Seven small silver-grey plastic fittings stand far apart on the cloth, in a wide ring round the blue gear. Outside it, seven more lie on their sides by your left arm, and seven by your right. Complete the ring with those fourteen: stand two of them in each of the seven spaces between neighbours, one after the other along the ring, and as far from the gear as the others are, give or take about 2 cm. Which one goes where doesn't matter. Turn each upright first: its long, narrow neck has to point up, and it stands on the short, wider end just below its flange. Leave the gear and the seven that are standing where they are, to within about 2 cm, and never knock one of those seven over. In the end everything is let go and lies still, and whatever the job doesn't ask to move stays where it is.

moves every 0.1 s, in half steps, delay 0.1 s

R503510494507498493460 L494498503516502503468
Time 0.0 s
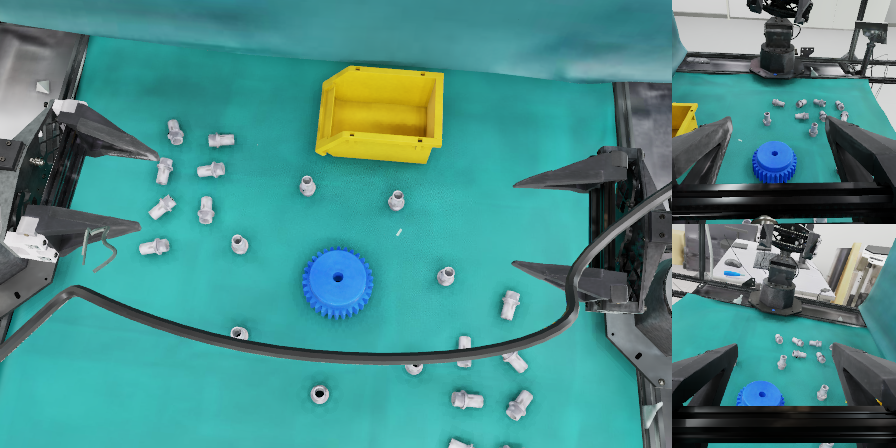C569 R542625303401505509508481598070 L456623310599508491491493401070

R509520489517496488460 L486498503533504505468
R518544476534488475473 L481516508567508512481
R525564466547482466492 L479530514594512518500
R529576459559474459500 L478538518604518521500
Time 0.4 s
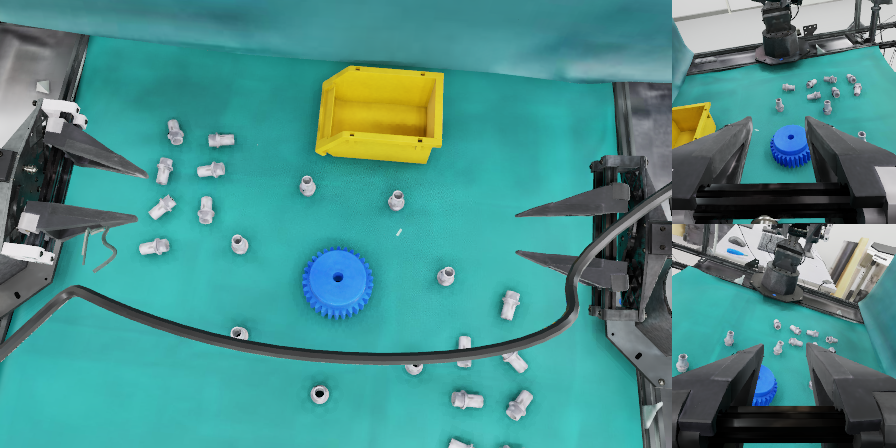C569 R545630301401514506501465594030 L453627309598517489486521403039

R530580457562470456500 L478542520606524523500
R533582459564466454500 L478546518603530525500
R533578461566462454500 L478546518595534526500
R531574463564458456500 L477546516587538530500
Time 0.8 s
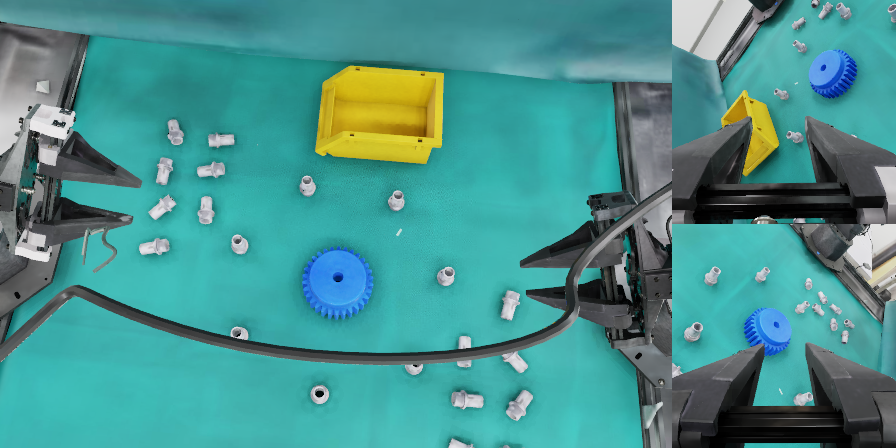C569 R549643294407536498474438574030 L449637312593535493468572438039

R527568465562456456500 L477546514585542533500
R523560468558456457500 L479550512584548537500
R523556468558454455500 L479552512582554541500
R521552470556452457500 L479554514576560545500
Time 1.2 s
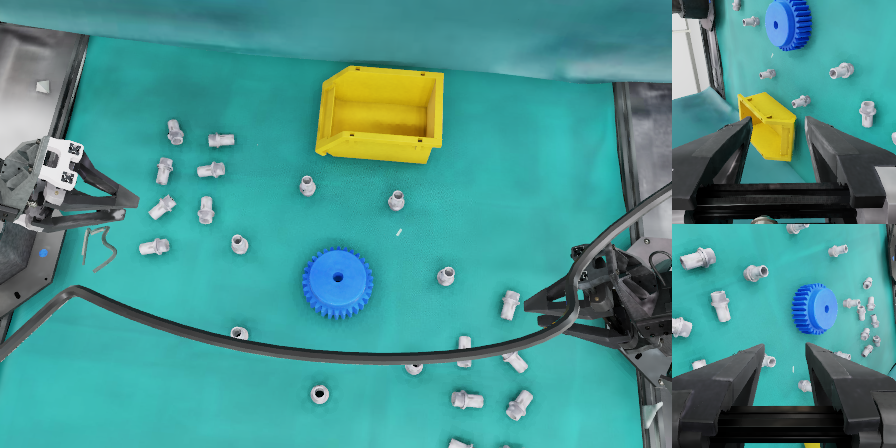C569 R556659288425566494436429528030 L443649314580560495441580507039

R522552472556452457500 L479554516572566548500
R520550472556452457500 L479554516563570551500
R518548472556450457500 L477556514557574555500
R516546476557450459500 L477560514547578558500
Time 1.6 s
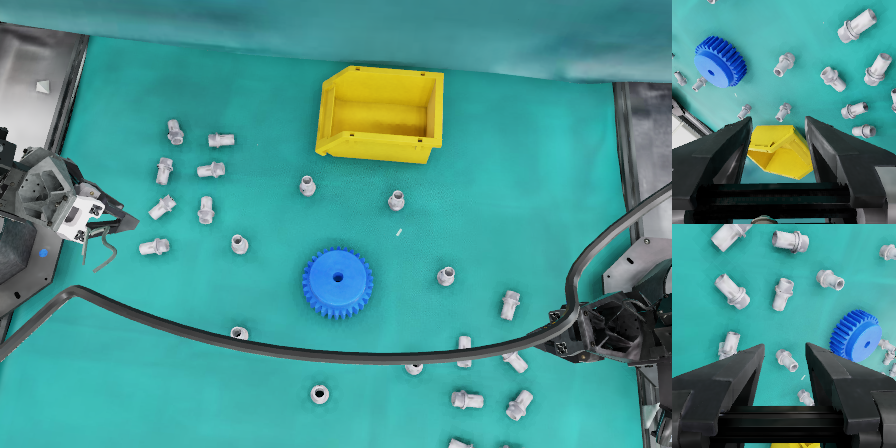C569 R561669283447585502417449480030 L438660317556583498439543567039

R516544478557452461500 L477564512542580561500
R514544479555454463500 L481578512529576558500
R512544481553454465500 L483592512521570554500
R507536487538468477500 L491580507511542535500
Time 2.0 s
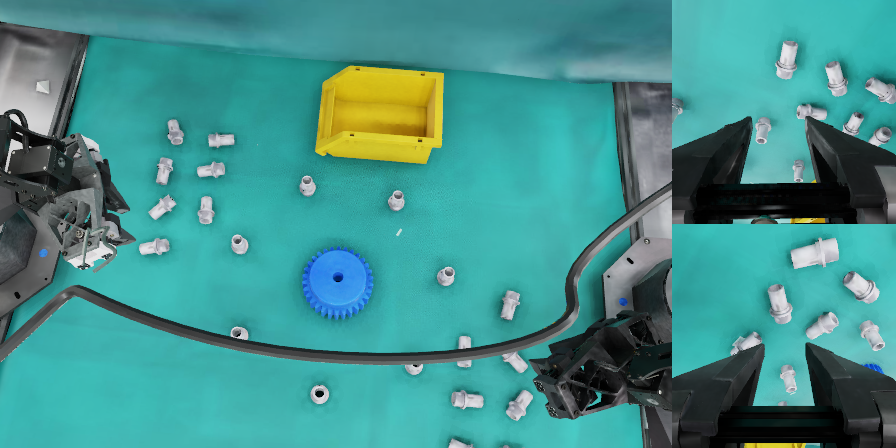C569 R564678280467592520420484442030 L434673319522597501473505596039

R501528492523480488500 L498562504503516516500
R498514496510490495500 L500532502500504504500
R496502498 L494516501
R496496498 L492506499
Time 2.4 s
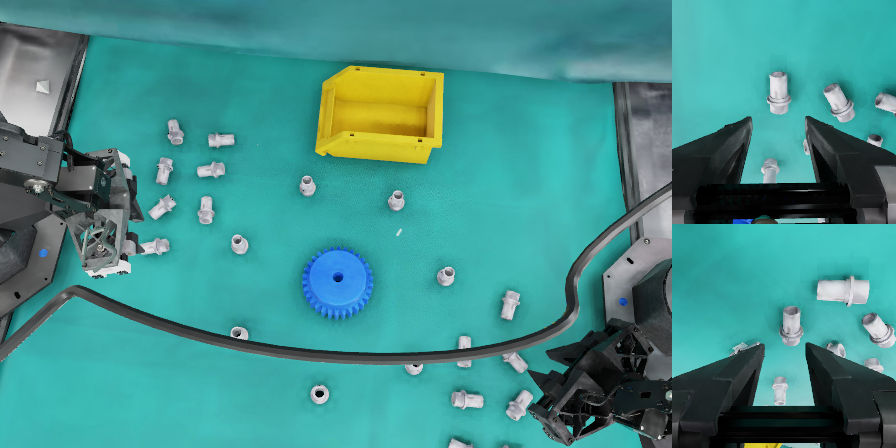C569 R566683279473592529427500432030 L434682320513599502485500599039

R496494498 L492504501
R496494498 L492504501
R496494498 L492504501
R498496498 L494502501
R498496498
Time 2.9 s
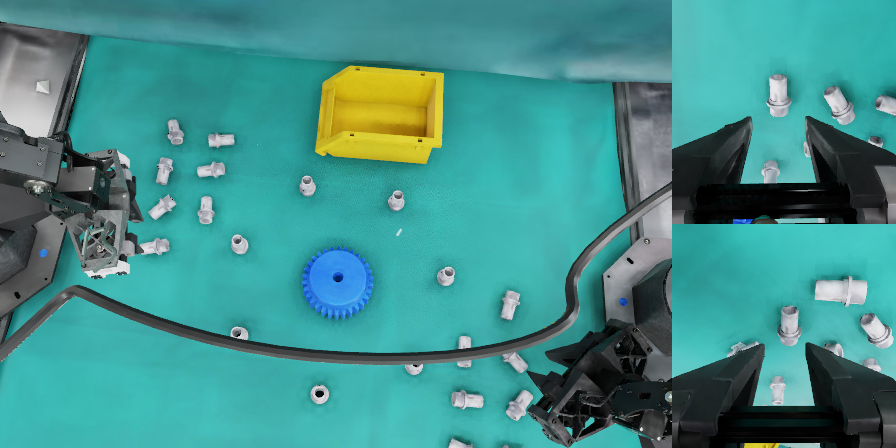C569 R565683279472592529427500431030 L434683320512599502486499599039

hold
hold
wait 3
R495514508 L500516500
R489526517 L500532500
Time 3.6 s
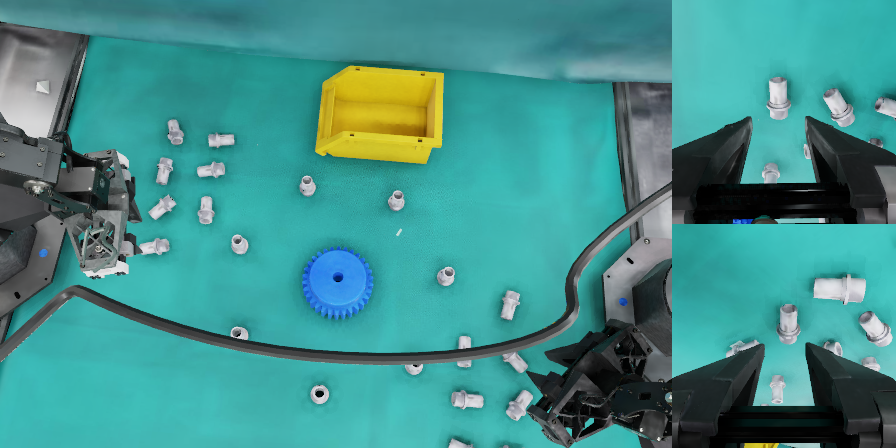C569 R565683278472592529428499431030 L433683320512599502486499599039

R488546521 L498548500
R492560523 L498556500
R499556516 L498550500
R503548510 L500540500
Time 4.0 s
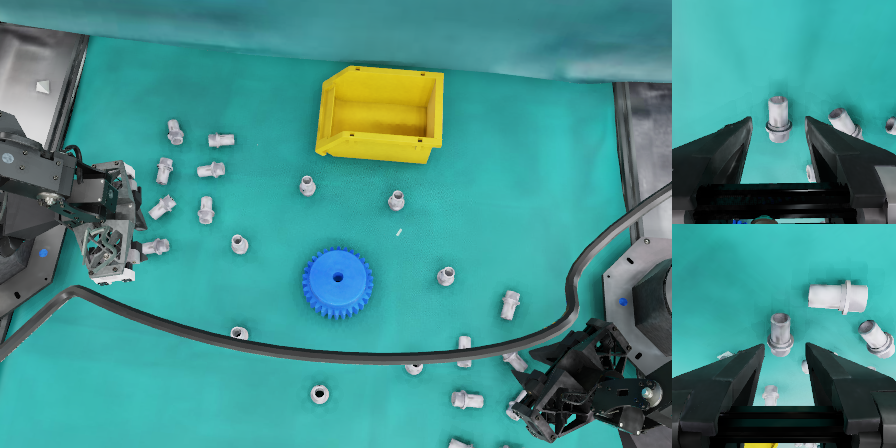C569 R562689280471591528428498431030 L433692320511599502487500599039

R505536510 L500528500
R507528511 L500518500
R509518511 L500510500
R509512513 L498504500
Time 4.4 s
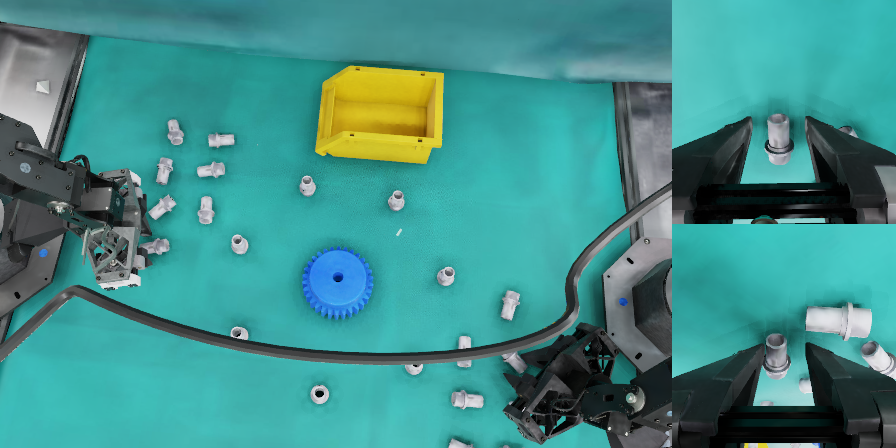C569 R561694279470591528429498430030 L433696320511599502487500599039

R511510513
R511510513
R511508513
R509508513
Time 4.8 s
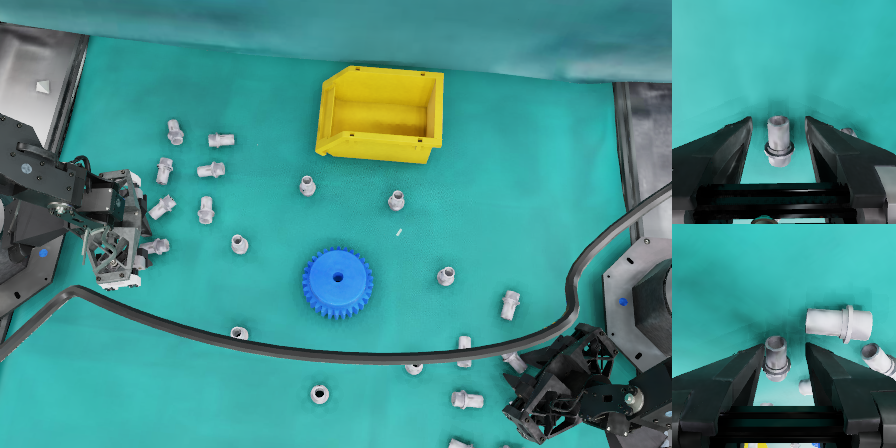C569 R561694279471591528429498430030 L433697320511599502487500599039

R507506509
R505504506
R504502504
hold
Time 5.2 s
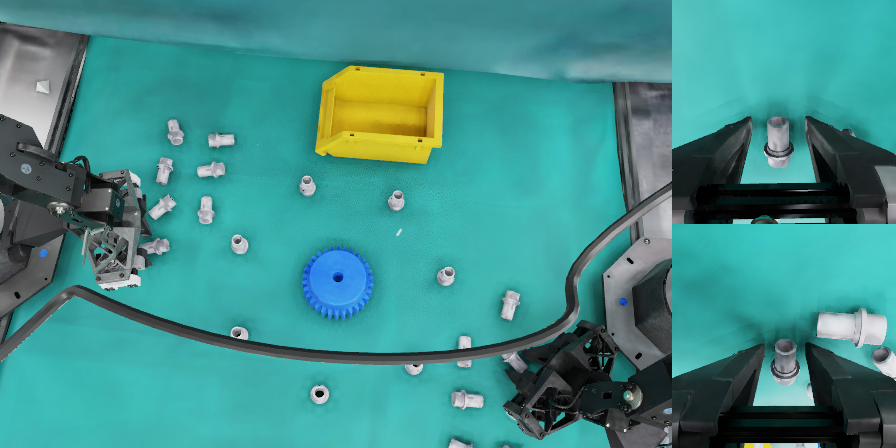C569 R562695281472592529428500431030 L433697320511599502486500599039

hold
hold
hold
R498500500500500502477 L500500500500500500468
R498500500500500502477 L500500500500500500468
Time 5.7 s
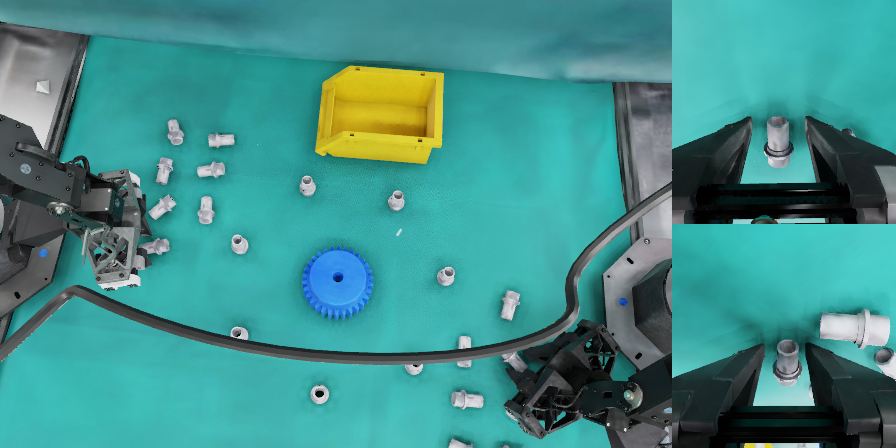C569 R562695281472592529428500431024 L433697320512599502486500599032

R500500498500500500489 L500500500500500500482
R500500498500500500494 L502500500500500500494
R500500498500500500494 L500500500500500500494
R500500498500500500494 L500500500500500500495
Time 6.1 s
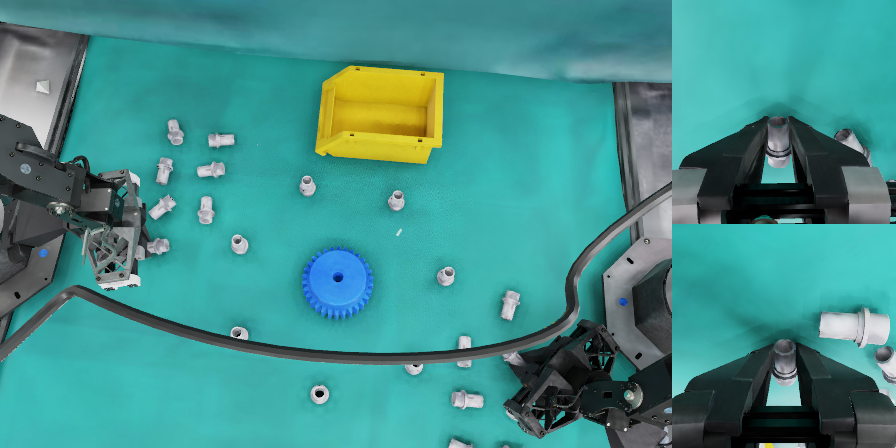C569 R562695281472591529427499431013 L433697320512599502486500599013

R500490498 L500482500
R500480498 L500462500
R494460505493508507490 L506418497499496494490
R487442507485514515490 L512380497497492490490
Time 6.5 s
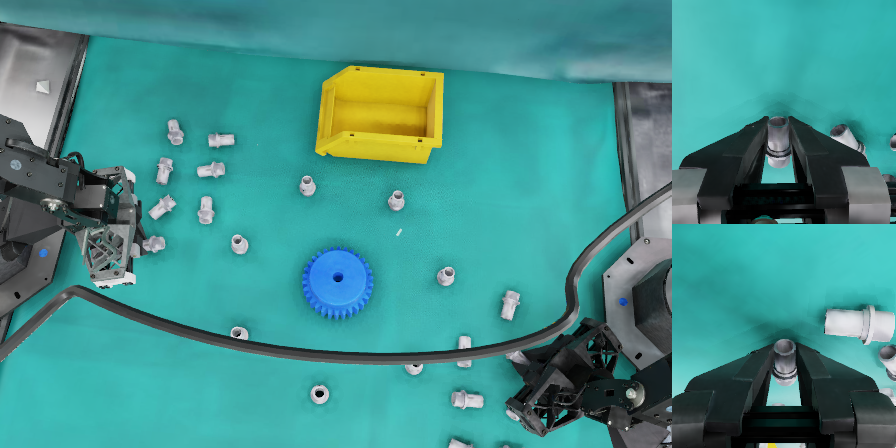C569 R563694282472591530427500432013 L432693320511599502486499599013

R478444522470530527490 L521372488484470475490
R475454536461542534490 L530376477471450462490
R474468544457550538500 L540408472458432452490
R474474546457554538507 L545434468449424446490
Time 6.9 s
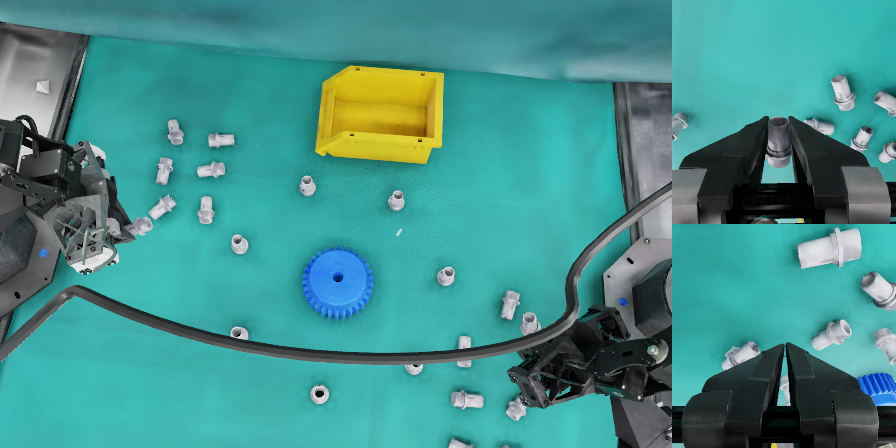C569 R559685286462591519417476449000 L435673317528596495466514593013

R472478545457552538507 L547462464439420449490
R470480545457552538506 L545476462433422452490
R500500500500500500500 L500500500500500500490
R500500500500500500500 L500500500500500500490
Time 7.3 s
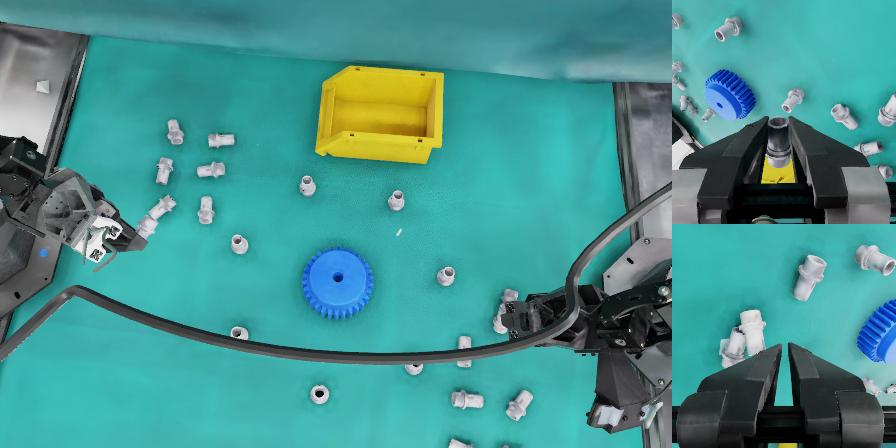C569 R556682293449585512414451484004 L441667311557581485442552563013

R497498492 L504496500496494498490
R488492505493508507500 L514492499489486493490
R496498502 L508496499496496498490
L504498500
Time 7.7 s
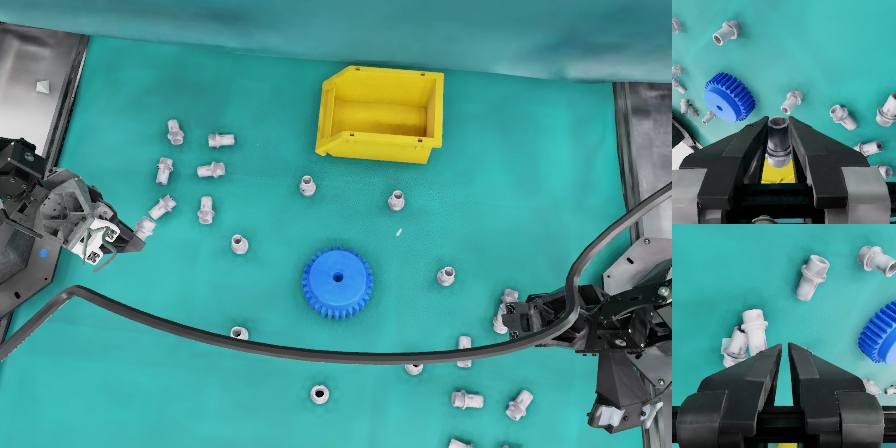C569 R556682293450585512414452483004 L440667311557581485442552563013

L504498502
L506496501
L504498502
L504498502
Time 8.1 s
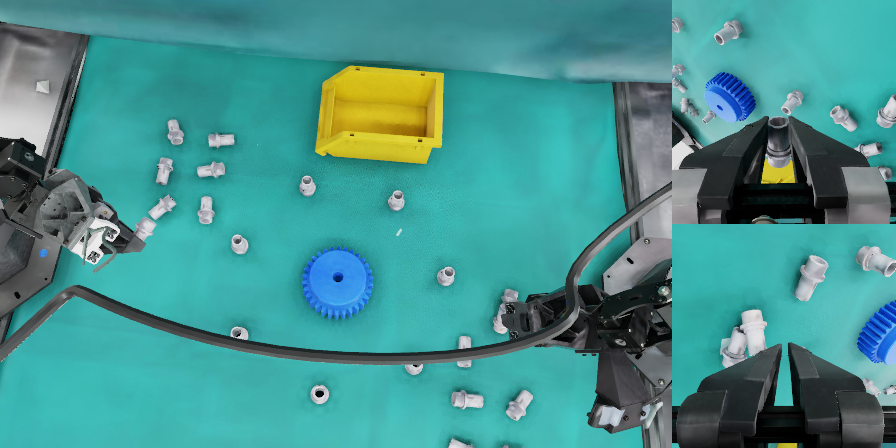C569 R556682292449585512414451483004 L441667311557581485442553562013

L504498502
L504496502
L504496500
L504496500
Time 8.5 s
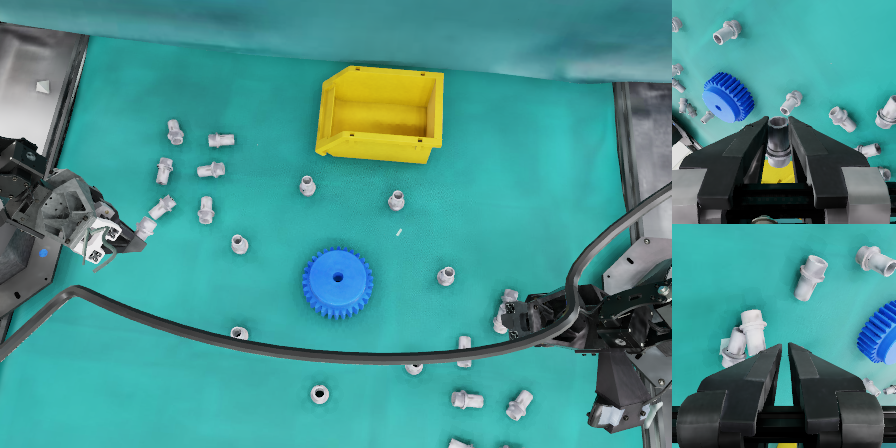C569 R556682292449585512414451483004 L441667311556581485441553561013

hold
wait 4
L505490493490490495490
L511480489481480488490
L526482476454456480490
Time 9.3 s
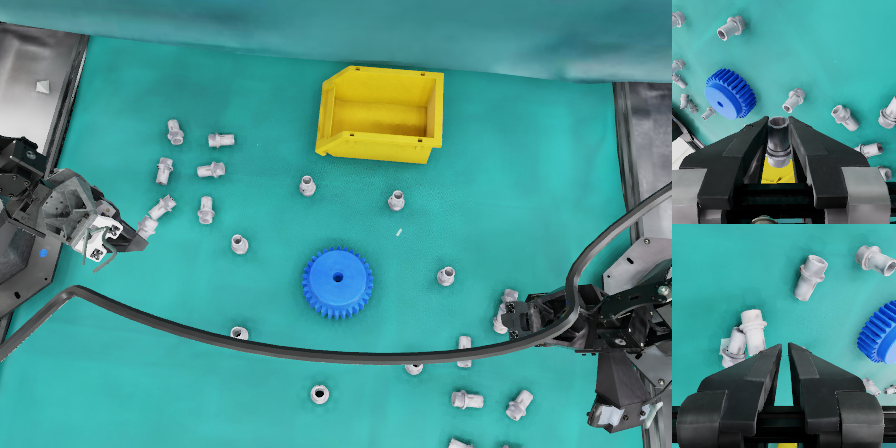C569 R556682292449585512414451483004 L442665311559579485440556558013

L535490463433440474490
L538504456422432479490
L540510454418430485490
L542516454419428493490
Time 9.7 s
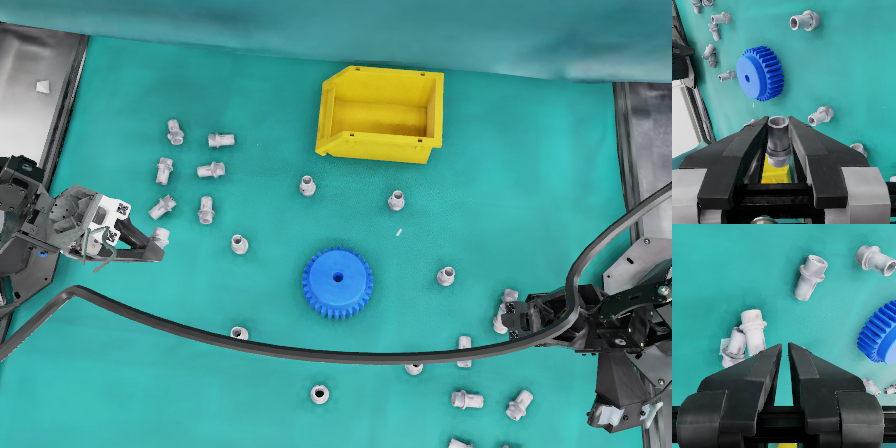C569 R556682292449585512414451483004 L450662304576562480438578507013

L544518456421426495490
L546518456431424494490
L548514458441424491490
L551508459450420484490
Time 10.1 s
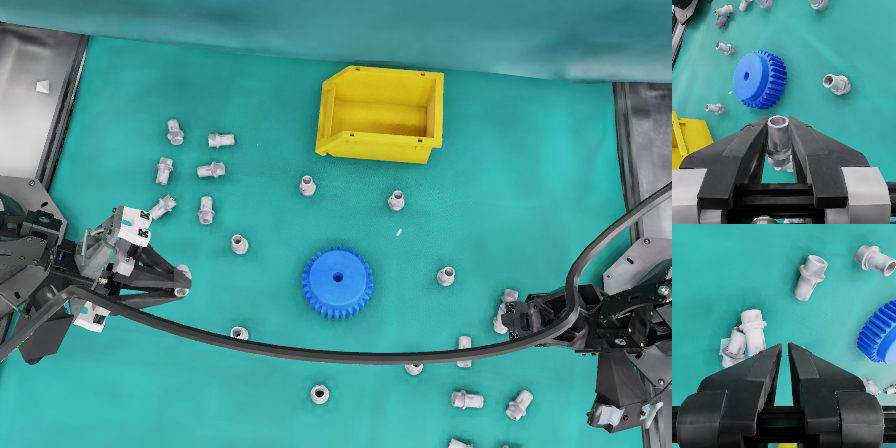C569 R556682292449585512414451483004 L458665296584553488449569449013

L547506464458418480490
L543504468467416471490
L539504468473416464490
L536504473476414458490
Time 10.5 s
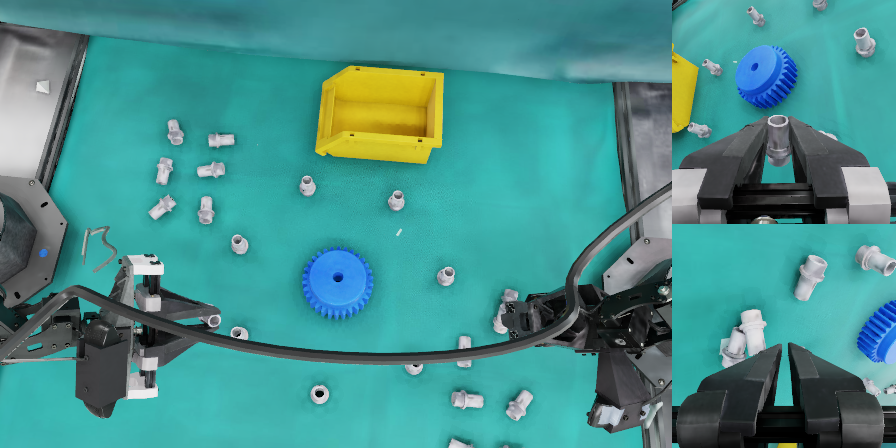C569 R556682292449585512414451483004 L468667287587543523498550413013

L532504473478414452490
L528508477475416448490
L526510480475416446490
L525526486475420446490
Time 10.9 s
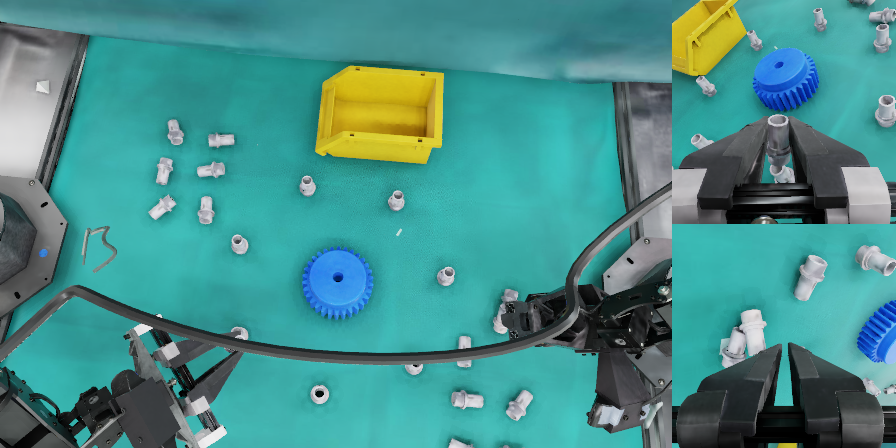C569 R556682292449585512414451483004 L475671283574527562556528422013

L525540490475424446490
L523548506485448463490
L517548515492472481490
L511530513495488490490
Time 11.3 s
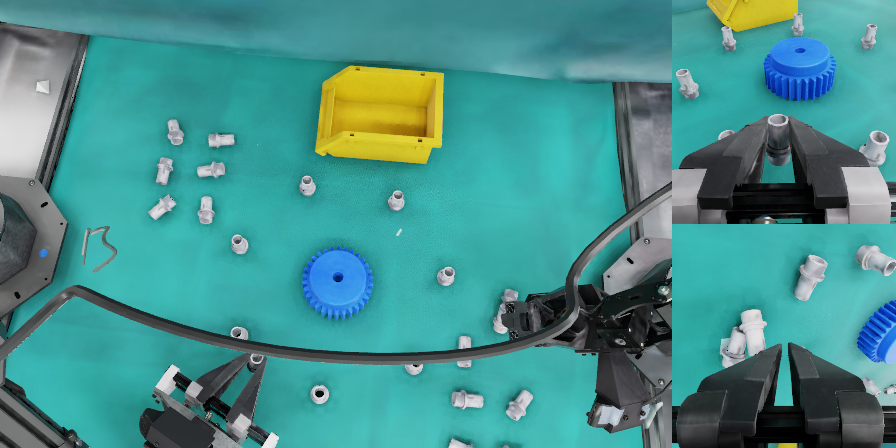C569 R556682292449585512414451483004 L479681281551519584586501448013

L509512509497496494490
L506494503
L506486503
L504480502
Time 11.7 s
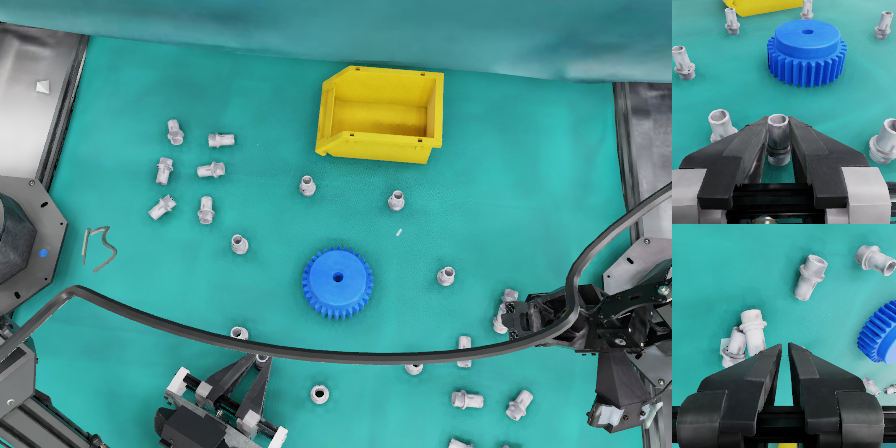C569 R556682292449585512414451483004 L479687282548519586587499452013

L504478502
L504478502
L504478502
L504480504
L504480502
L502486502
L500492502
